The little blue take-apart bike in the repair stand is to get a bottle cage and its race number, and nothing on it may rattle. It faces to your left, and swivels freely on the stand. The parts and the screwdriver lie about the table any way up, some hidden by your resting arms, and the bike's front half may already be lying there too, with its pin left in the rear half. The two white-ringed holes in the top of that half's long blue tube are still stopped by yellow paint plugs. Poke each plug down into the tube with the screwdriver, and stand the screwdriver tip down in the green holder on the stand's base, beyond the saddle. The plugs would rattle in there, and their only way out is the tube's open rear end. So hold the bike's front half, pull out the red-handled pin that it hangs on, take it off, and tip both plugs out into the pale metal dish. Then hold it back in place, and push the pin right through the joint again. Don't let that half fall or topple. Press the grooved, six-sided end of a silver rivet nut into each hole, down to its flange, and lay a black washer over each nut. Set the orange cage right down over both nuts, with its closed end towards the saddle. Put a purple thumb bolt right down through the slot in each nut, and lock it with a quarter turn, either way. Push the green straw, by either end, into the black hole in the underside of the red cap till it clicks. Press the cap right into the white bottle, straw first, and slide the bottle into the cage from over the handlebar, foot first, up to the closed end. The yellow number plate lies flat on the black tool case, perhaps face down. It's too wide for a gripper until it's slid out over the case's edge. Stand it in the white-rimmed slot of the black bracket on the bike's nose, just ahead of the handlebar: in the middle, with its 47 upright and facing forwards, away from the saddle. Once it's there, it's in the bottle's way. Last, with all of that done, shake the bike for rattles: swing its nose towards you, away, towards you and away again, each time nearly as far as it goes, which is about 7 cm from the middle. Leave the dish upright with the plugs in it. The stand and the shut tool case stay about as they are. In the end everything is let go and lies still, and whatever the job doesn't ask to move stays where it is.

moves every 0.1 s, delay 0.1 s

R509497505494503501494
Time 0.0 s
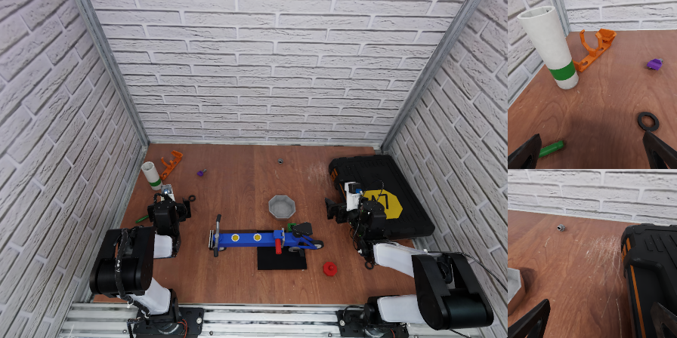C551 R579696375480535592598501521095 L421707377471542586596514525094

R518494510488505501494
R531488511480509503489
R543484508473512504492
R548492489466513505489
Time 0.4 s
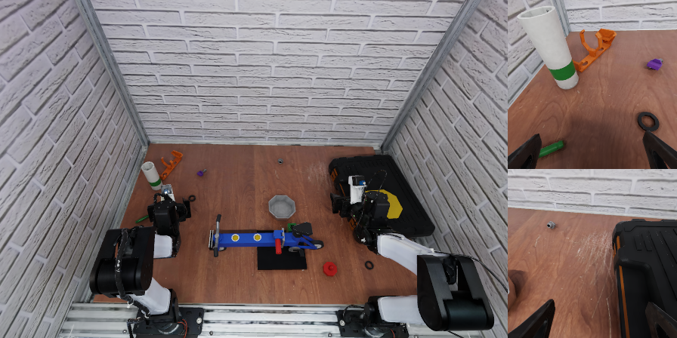C551 R586693379485544588599503515083 L421707377471542586596514525094

R547504472461513507492
R543513450457513508489
R539512438456513509493
R532505429458513508489
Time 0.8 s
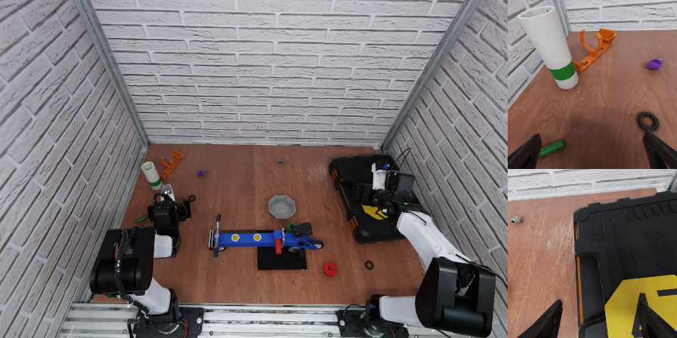C551 R605687374498572570599510493068 L421707377471542586596514525094

R527499424459513508492
R521495421461512507500
R519491419462512506500
R517486419464511505500
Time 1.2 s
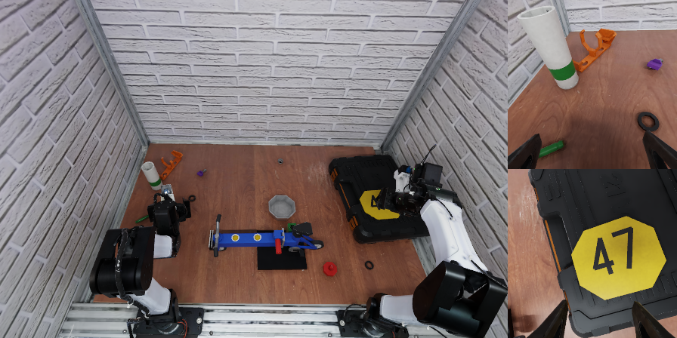C551 R615682359501588547596512476060 L421707377471542586596514525094

R515482419465511504500
R514478420466511505500
R513476420467511505500
R505484439475506505500
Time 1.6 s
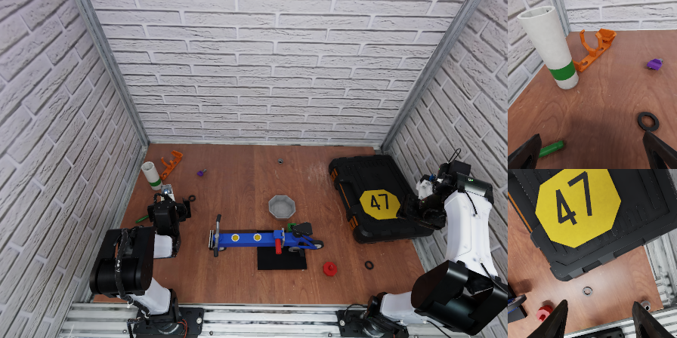C551 R623673337503598518591505458060 L421707377471542586596514525094

R497493458482502504500
R491499475488499504500
R494500484492499503500
R496499490495499502500
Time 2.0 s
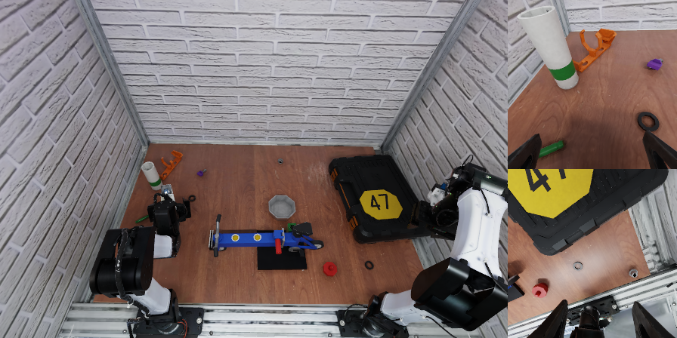C551 R624672330502600507589502455060 L421707377471542586596514525094

R497498492496499502500
R498498494497499501500
R499498496
R499500497
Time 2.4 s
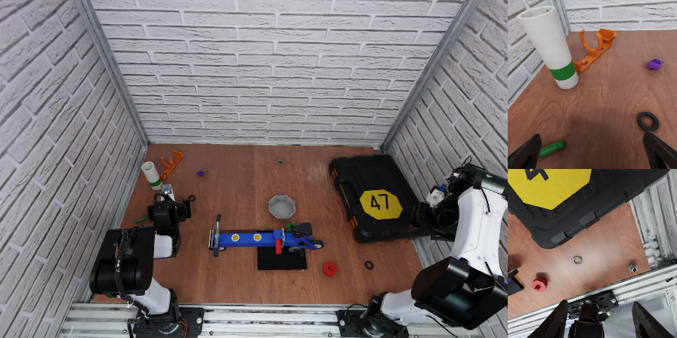C551 R623671328500600504590501456060 L421707377471542586596514525094

R500500499
hold
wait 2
L502489496
L503478491
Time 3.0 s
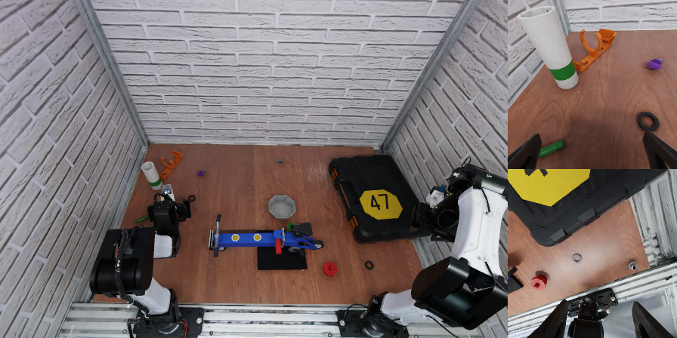C551 R623671327500600503590501456060 L421707377471543586596514525094

L502465483492500497489
L500460477483500494489
L499469471470500490479
L498488461458500487485
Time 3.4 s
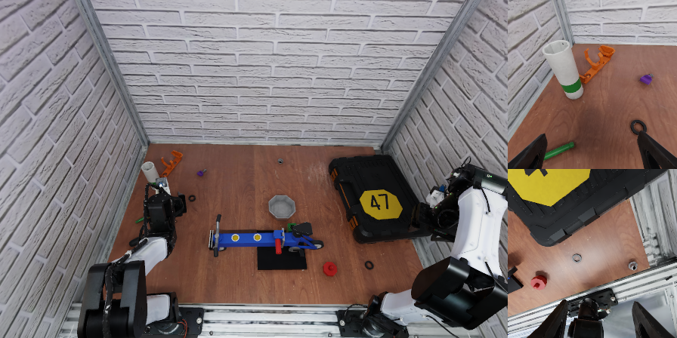C551 R623671327500600503590501456060 L421690375472543586596512525080

L500508447448501484482
L503514435443502482489
L507507428443502481486
L510500424445502481491
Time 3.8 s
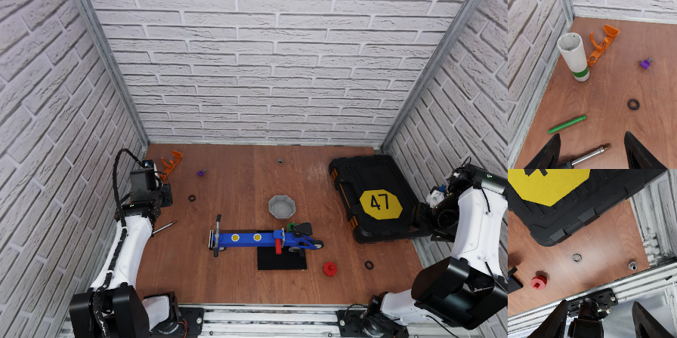C551 R623671327500600503590501456060 L417679367479576561597509523055

L513494419446502480495
L514488415446503480500
L514494431459503485500
L515502447471503489500
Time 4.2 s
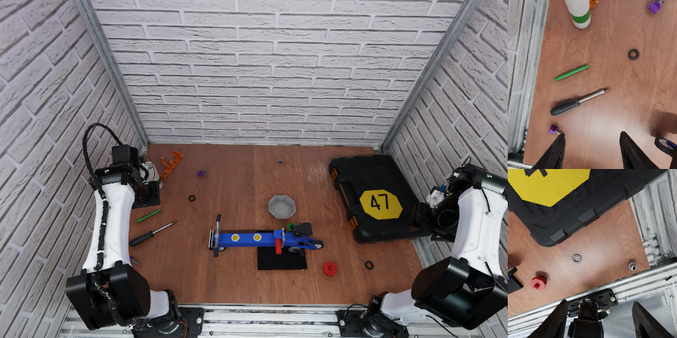C551 R623671327500600503590501456060 L417672352492596525598503521050

L514507461481503492500
L510504475488502495500
L506502484493501497500
L504501488495501498500
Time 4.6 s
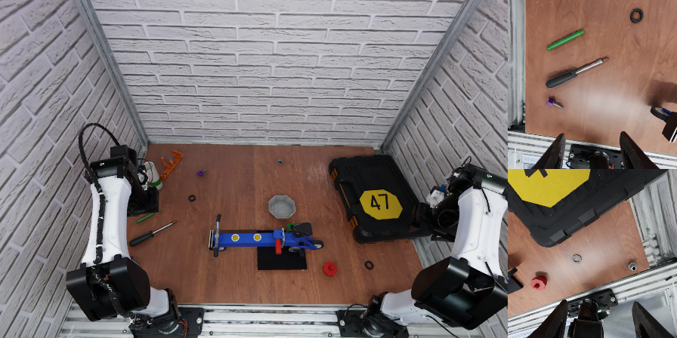C551 R623671327500600503590501456060 L420674345496599513598501519050

L503500491496501498500
L502500494497501499500
L501499497
hold
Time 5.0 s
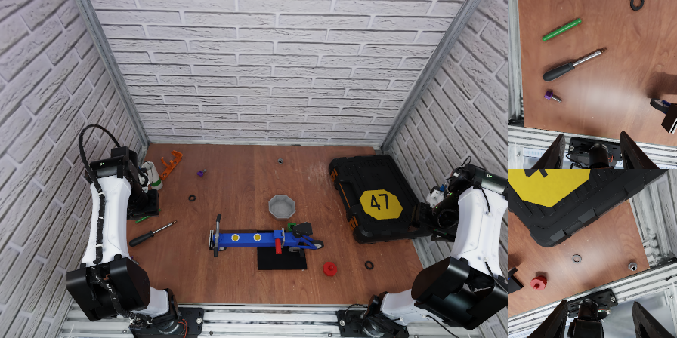C551 R623671327500600503590501456060 L421674342498600509598500518050

hold
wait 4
L497505502500493499500
L494509502500486498500
L491517501499475496500
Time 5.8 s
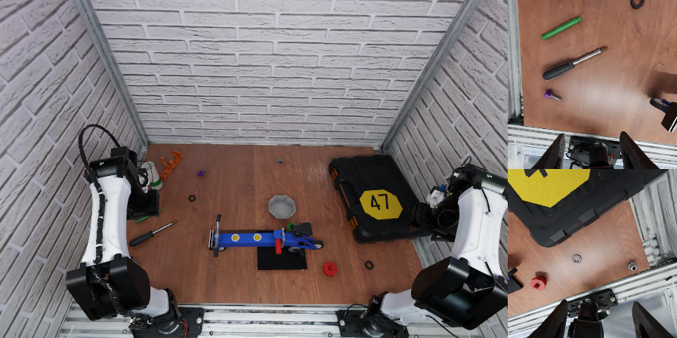C551 R623671327500600503590501456060 L421674342498600509598500520050

L489524500499466494500
L489530499498461493500
L489530500498459493500
L490530501499458494495
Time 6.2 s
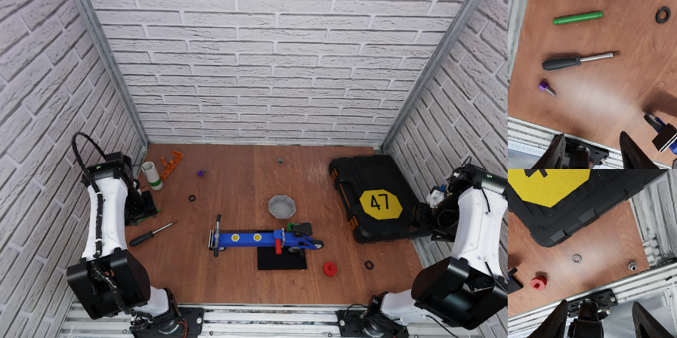C551 R623671327500600503590501456060 L416681341501600506585496552050

L490530500499458494495
L490530500499457494500
L489530500499457494500
L488530501499457494500
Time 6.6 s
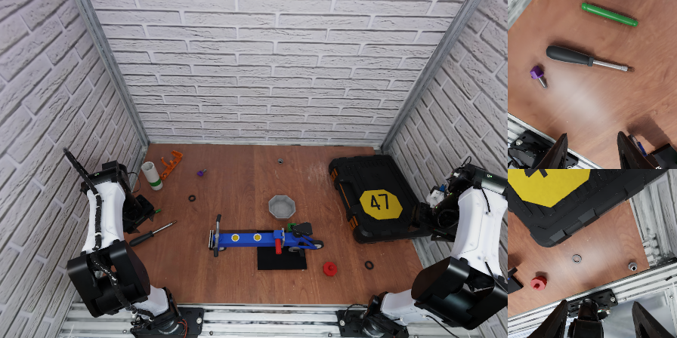C551 R623671327500600503590501456060 L413690340505600505557493582046

L488530500498457494500
L486530501498457494500
L486530500498457495500
L484529500498457495500
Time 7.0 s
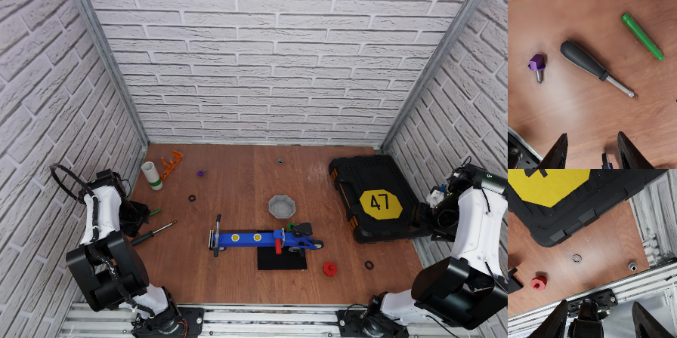C551 R623671327500600503590501456060 L408698340508600505519493598046

L483528500498457494500
L480527501498456494500
L480527500498457494500
L479526500498457495500
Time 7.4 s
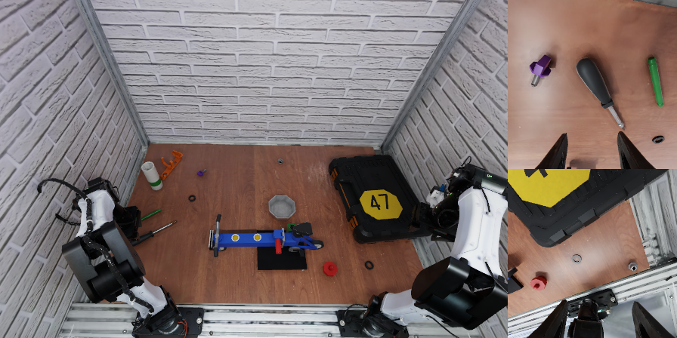C551 R623671327500600503590501456060 L402705341510599508478495597046

L478526500498457495500
L486519499498469496500
L495513498498481497500
L502507497498490498500
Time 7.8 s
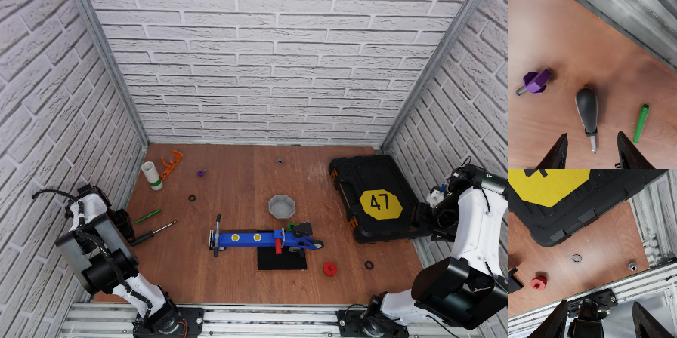C551 R623671327500600503590501456060 L396710341510599510449497586046

L504506496498494498500
L505506495498496498500
L505506495498497498500
L505505495498498498500
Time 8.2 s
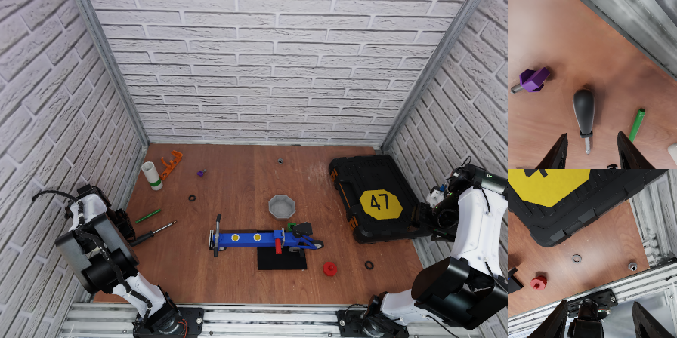C551 R623671327500600503590501456060 L396711341511599511444497583045

L503503497
L502501498
L501501498
hold
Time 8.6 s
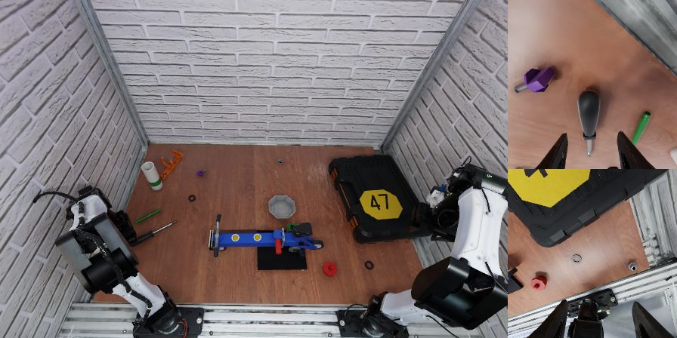C551 R623671327500600503590501456060 L396712341511599510443498582045

hold
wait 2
L503509501500501500500
L504515502499502500500
L505518503
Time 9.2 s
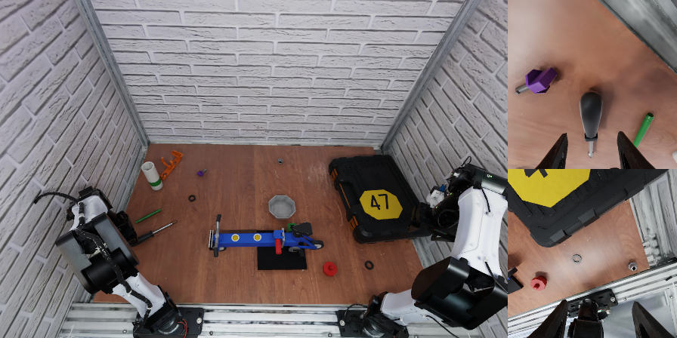C551 R623671327500600503590501456060 L397714340512599509443500582045

L502516505
L500513506
L499511506
L499509506
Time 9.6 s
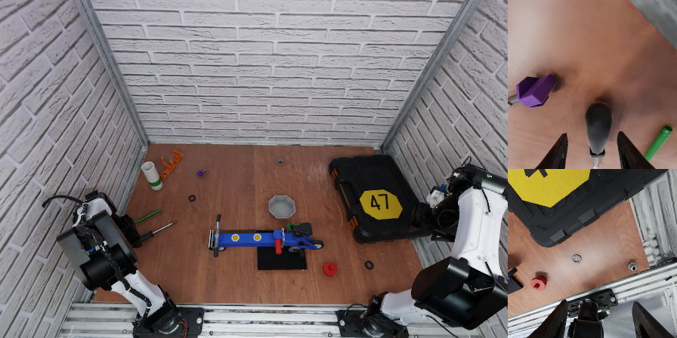C551 R623671327500600503590501456060 L398718340513599508444501583045

L499509505
L499509505
L499509504
L500508504
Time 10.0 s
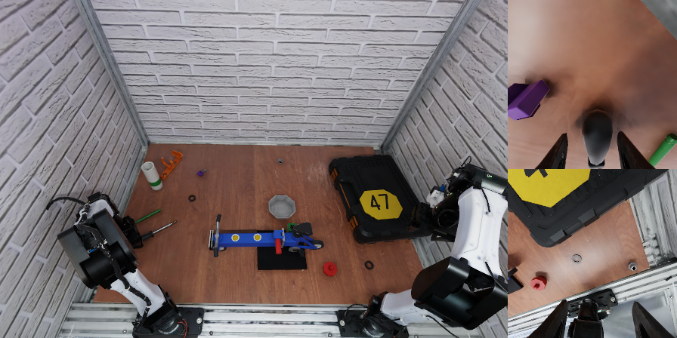C551 R623671327500600503590501456060 L399721340513599508444500583045

L499505504
L499503504
L499502503
L500501503
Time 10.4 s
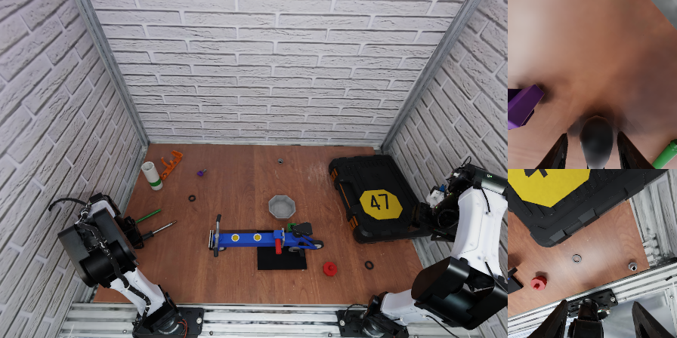C551 R623671327500600503590501456060 L398722341512599509444500583045

L500501502
L500501502
hold
L500501500500500500460
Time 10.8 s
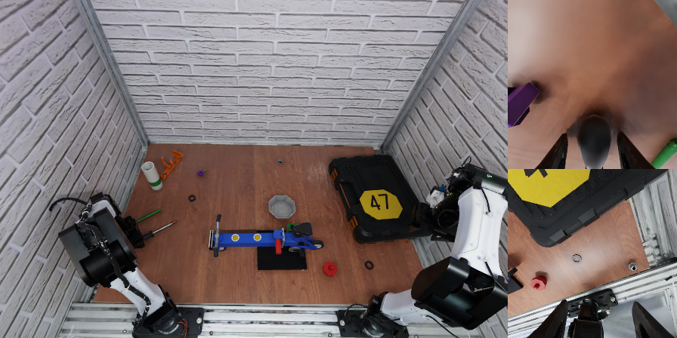C551 R623671327500600503590501456060 L399722341512599509444499583045

L500500500500500500460
L500500500500501500476
L500500500500501500476
L500500500500501500476
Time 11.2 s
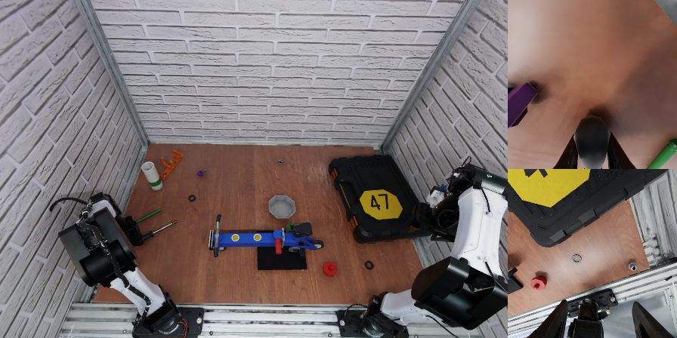C551 R623671327500600503590501456060 L399722342512599509444499583025

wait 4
L500491499
L501483499
L509472503506508500490
L515462508512515500490
L522459515521523501490
L528462518525528500490
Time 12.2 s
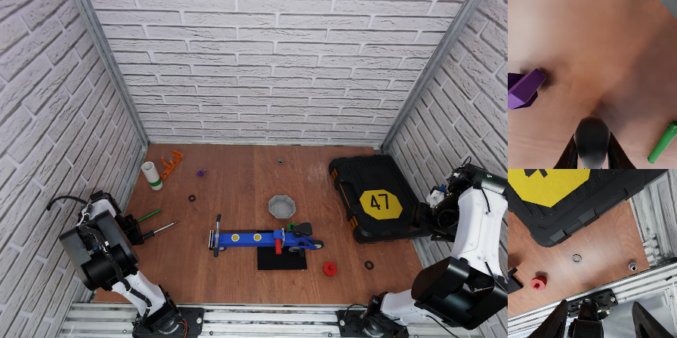C551 R623671327500600503590501456060 L402716343513598515453493588025

L532470517526531499490
L532474519528533499490
L529472522530533501490
L528469524532534503490
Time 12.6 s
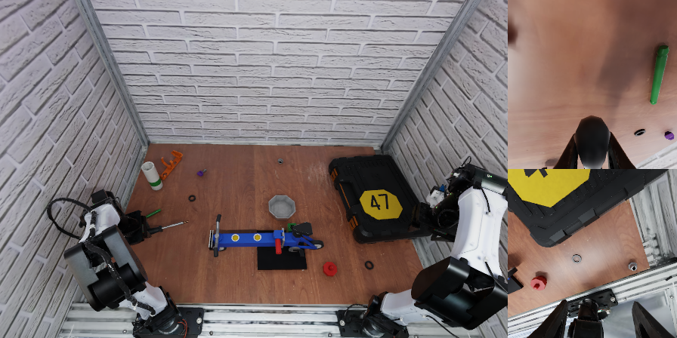C551 R623671327500600503590501456060 L410711345521594528476477594025

L526466526534534505490
L524464526534534506490
L524463525535534506490
L524462524535534507490
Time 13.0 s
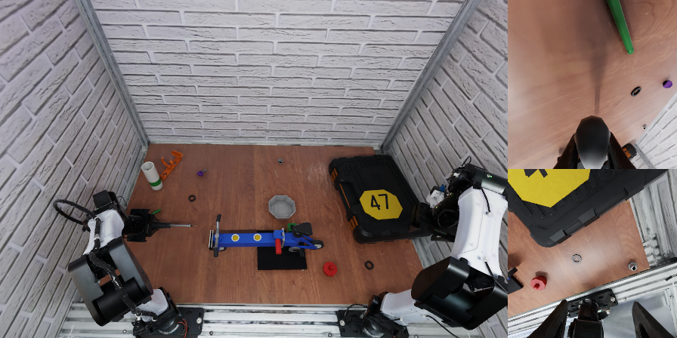C551 R623671327500600503590501456060 L419703351532583545510450586025

L526460522536533507490
L526457521537533507490
L527454519538533506490
L528452517538533505490
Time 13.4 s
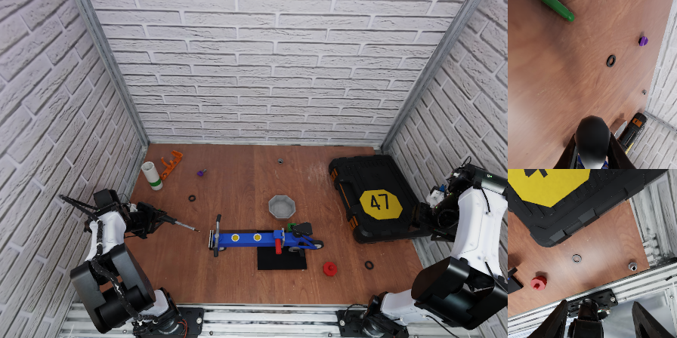C551 R623671327500600503590501456060 L426696355545571554535430562025

L531448515539533504490
L532443514541533504490
L534438511542532503490
L535436508543531502490
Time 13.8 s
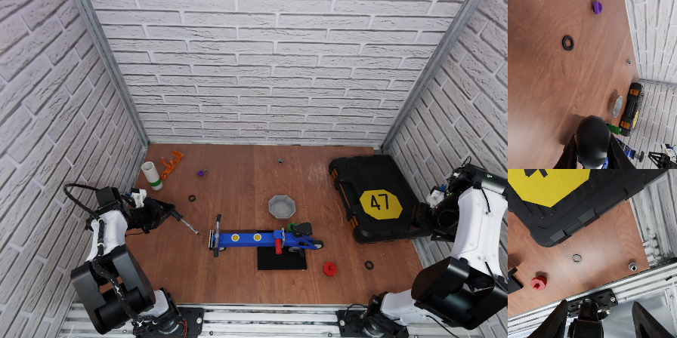C551 R623671327500600503590501456060 L435687358561555557550418527025

L538435503543531500490
L540433499543530499490
L542433495544530498490
L544433490544529497490
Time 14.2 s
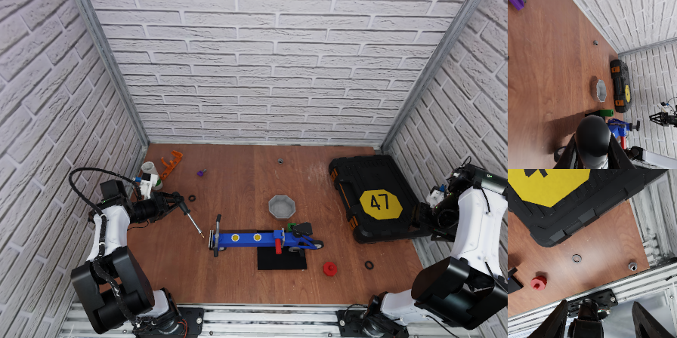C551 R623671327500600503590501456060 L446674359577537552551415485025

L545435485544528496490
L546437480544528496490
L547441476545527497490
L547444473545526498490
